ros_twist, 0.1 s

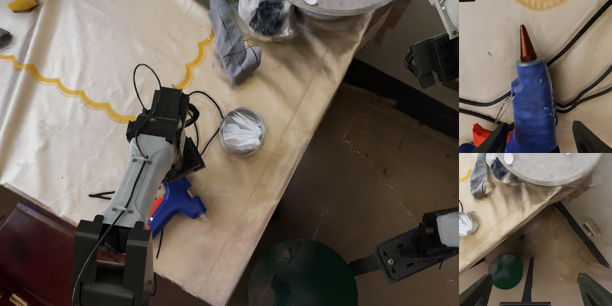R 276 -354 312, 46 0 -89, 1 -100 0, 92. L 331 103 39, 1 -1 -100, 6 -100 1, 71. Camera 42 103 1055, 27 -11 -96, -39 -92 0

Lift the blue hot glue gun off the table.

right_twist: {linear: {x: 0.000, y: 0.000, z: 0.000}, angular: {x: 0.00, y: 0.00, z: 0.00}}
right_gripper: {position: 0.092}
left_twist: {linear: {x: 0.000, y: 0.001, z: -0.027}, angular: {x: 0.00, y: 0.00, z: 0.00}}
left_gripper: {position: 0.070}
